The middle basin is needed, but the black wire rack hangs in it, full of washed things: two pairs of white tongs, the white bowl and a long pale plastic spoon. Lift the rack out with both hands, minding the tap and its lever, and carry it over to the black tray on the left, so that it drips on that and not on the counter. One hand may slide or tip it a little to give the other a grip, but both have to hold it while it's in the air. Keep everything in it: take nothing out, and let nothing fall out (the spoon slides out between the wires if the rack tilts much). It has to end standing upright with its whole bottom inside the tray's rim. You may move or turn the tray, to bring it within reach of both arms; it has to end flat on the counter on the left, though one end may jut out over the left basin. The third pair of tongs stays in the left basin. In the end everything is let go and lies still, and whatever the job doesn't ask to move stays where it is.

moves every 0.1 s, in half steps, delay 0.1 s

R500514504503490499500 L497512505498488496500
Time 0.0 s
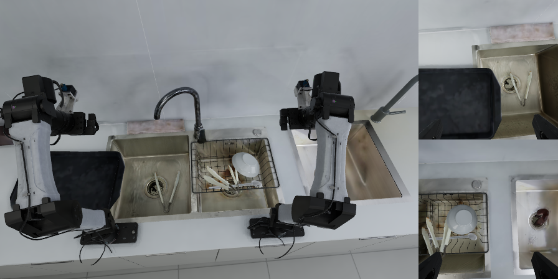C557 R574656371499588548600499504095 L397657365500589545600498503095

R498528511504478500500 L492526509494478494500
R493552519508458498489 L485548519490458490492
R489560528515440497489 L479564525485442487492
R483564534522426499486 L475572532484428484490
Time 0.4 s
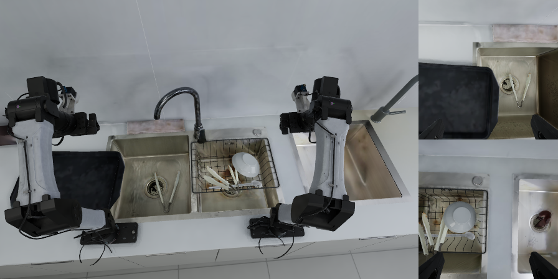C557 R575664372495589546599499513087 L396662366499591541599495514089

R482560540526418499492 L472572532484422484494
R479556545529414498488 L471570530486418485491
R476560546529412498492 L471568527486416485494
R474568545526412499489 L472572525486416485492
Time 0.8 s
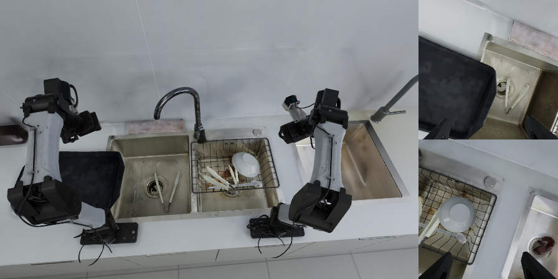C557 R575676376480586547589497545071 L393674371495595530588490547078

R474572541525414501493 L472574525484416484495
R474574538527414502488 L474578522483416486491
R473576535527414502492 L475580520483416486494
R471582534526414503488 L474586517481416485491
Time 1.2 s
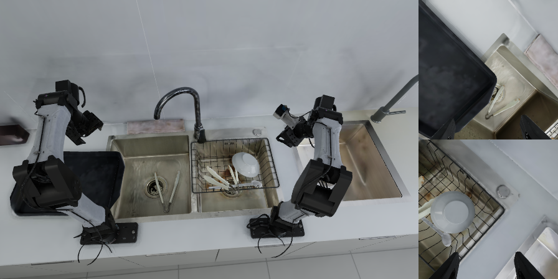C557 R573690381463583541565492575057 L390686376494598519562489577067

R471584534526416503492 L471590514481416485493
R468594532525416505488 L468604512479416484488
R466600531526418508492 L471614511479416484492
R467590529523430508492 L477612503483430486491
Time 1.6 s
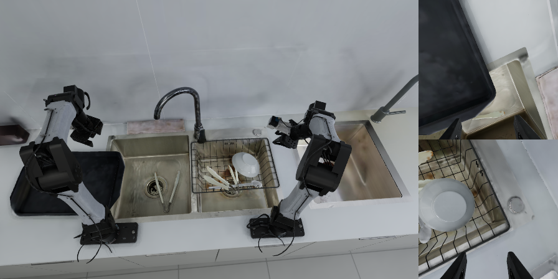C557 R572707387449581529532486594041 L386700380496600507528494596054

R464576530523440508500 L484604500486444488494
R467548525520456509500 L491578492491462492495
R470532520517468510500 L492560493496474495500
R477514512511480509500 L496538491497484498500
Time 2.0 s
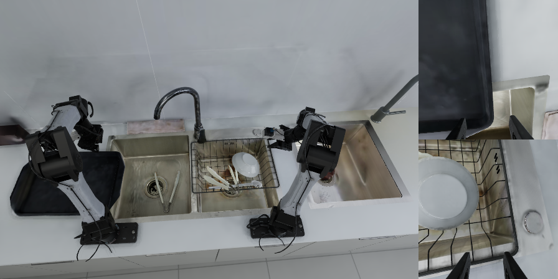C557 R569722390442579520505479598036 L384716381500600501503499600046

R477506508506486510500 L497528489497490498500
R480498502503490511500 L498518487495494497500
R481496501500494512500 L497514485492496498500
R481496496498496511500 L499512481490496497500
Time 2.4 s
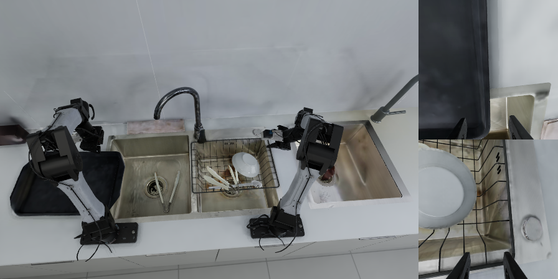C557 R568724392441578520499475597036 L384719382500600503499497600045

R482494494497496510500 L500512479490496497500
R482496494497496510500 L500510479490496497500
R481496493494496510500 L500510479490496497500
R481496493494498510500 L501510478490496497500
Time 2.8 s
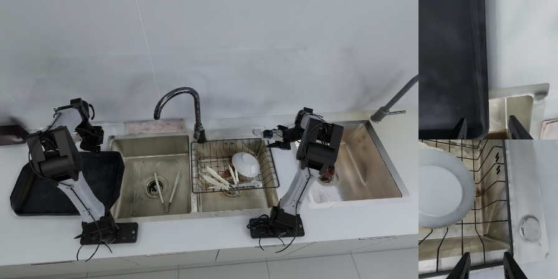C557 R568724392441578521499473596036 L383719382500600504499496600045

R482494492494498510500 L501510478490496497500
R482496492494498510500 L501510478490496497500
R482496492494498510500 L500510479490496497500
R482496492494498510500 L500508479490496497500
R482496492494498510500 L500508479490496497500
R482496492494498510500 L502508480490496497500
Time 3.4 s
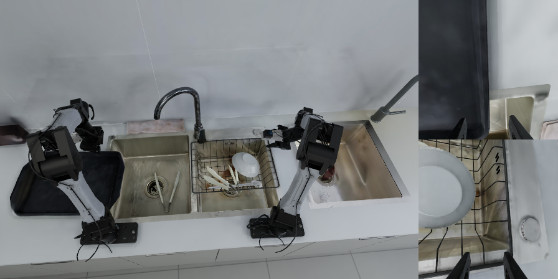C557 R568724393441578521498473596036 L383719382500600504499496600045

R484496491494498510500 L502508480490496497500
R489496491495498509500 L502508480490498497500
R492496493497498505500 L502508480490498497500
R496496495 L502508480490498497500
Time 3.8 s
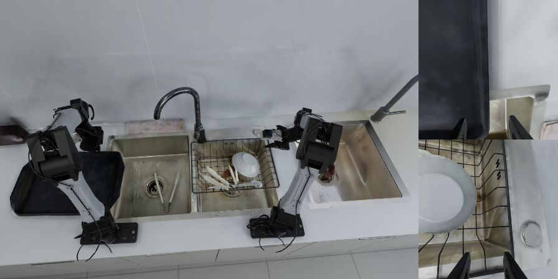C557 R566724392438576519499475597036 L383719382500600504498496600045

R498498496 L502508480490498497500
R498498496 L502508480490498497500
R498498496 L502508480490498497500
R498498496 L503508483490498497500
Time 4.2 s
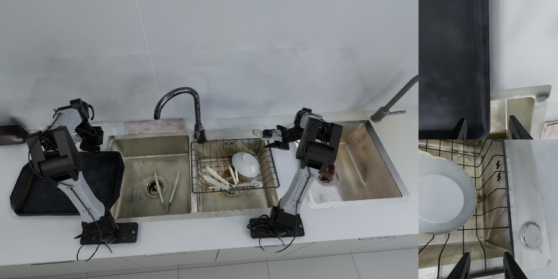C557 R566724392437576519499475597036 L383720381500600503498497600045

R498498496 L504504486494498499500
R498498496 L502502492
L502500497
hold
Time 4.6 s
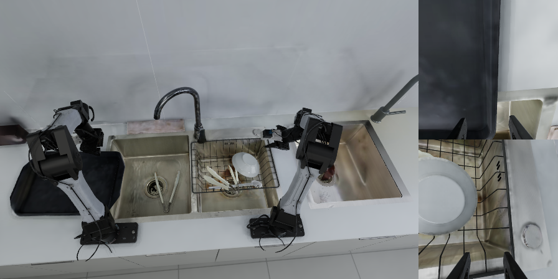C557 R566723392437576519498475597036 L383721380501600500497500600045

hold
hold
hold
hold
